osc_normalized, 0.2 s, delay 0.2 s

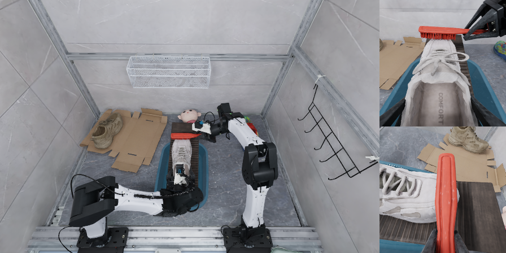R 414 -94 182, 8 81 -59, 98 5 20, 19. L 246 -20 148, 97 1 -24, 1 -100 1, 77. Camera -129 -52 899, 65 -1 -76, 0 -100 1

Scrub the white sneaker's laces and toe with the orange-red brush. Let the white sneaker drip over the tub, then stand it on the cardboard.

[-0.113, 0.004, -0.025, 0.003, 0.022, -0.003, 1.00, 0.000, 0.000, 0.000, 0.000, 0.000, 0.000, 0.22]
